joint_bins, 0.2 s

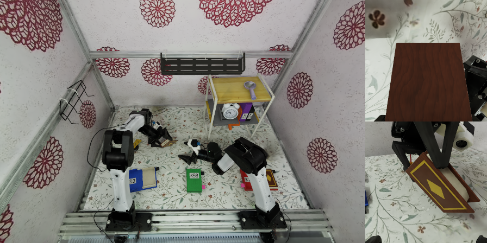R joints 36 128 46 74 -33 -3, 343 52 69, 36 92 -13, 93 -36 -1, 89. L joints -6 122 94 -66 44 -15, 376 150 98, -11 -68 -73, 22 -73 65, 65. Camera -122 64 880, 64 -1 -77, -2 -100 0

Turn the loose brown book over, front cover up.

128 128 128 128 128 128 246 123 131 139 117 124 78 150
